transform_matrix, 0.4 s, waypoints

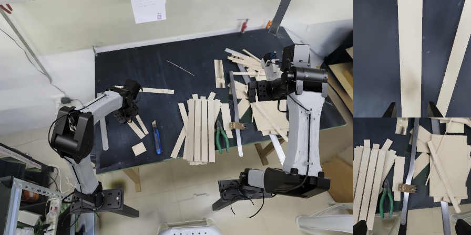R 269 -345 310, 47 0 -88, 2 -100 1, 95. L 362 186 39, 18 15 -97, 60 -80 -1, 35. Camera -128 -24 912, 47 -2 -88, -7 -100 -1
right matrix: 0.881 0.022 0.472 0.269 0.022 -1.000 0.005 -0.345 0.472 0.006 -0.881 0.310; gripper: 0.095
left matrix: 0.782 0.596 0.183 0.362 0.577 -0.803 0.147 0.186 0.235 -0.009 -0.972 0.039; gripper: 0.035

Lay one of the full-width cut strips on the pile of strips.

left matrix: 0.786 0.595 0.169 0.359 0.576 -0.804 0.150 0.186 0.224 -0.020 -0.974 0.012; gripper: 0.034
